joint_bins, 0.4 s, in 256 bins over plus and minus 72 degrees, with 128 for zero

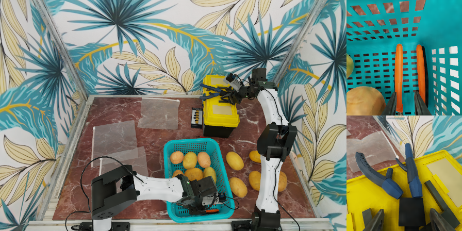R joints -7 138 138 -53 -44 -53, 590 -246 195, 49 65 -58, 85 -52 13, 61. L joints -74 106 63 -25 4 14, 93 -91 30, 1 -39 -92, -100 -1 -1, 23. Camera -120 49 895, 63 -2 -78, -2 -100 2

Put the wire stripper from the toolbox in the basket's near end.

128 129 128 129 126 132 136 128 128 128 128 128 128 64
